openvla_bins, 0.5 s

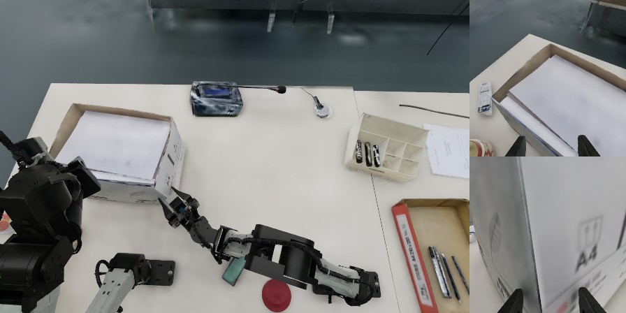R -209 121 744, -72 -65 25, 70 -65 31, 47. L -356 21 513, -43 -52 74, 87 -46 19, 43. Camera 835, 0 -38 -92

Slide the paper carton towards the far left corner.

124 125 130 127 129 128 125 128 128 128 128 128 128 117
